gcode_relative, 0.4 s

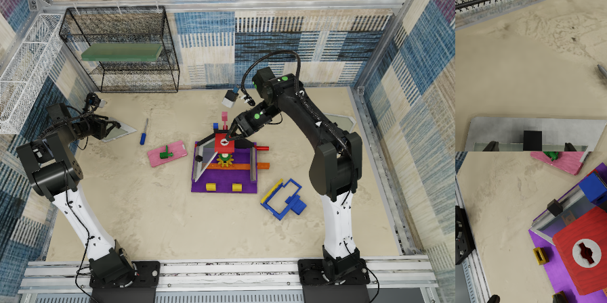R 369 -16 198, -19 74 -65, 65 -40 -64, 35. L 539 454 61, 72 -42 -56, -50 -87 1, 41. Camera -102 -11 898, 51 1 -86, -1 -100 -2

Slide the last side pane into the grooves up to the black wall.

T1 G91 G1 X0.0 Y0.0 Z0.0 A0.0 B0.0 C0.0 S35.5
T2 G91 G1 X-0.1 Y3.3 Z-13.9 A6.6 B10.7 C0.8 S41.9
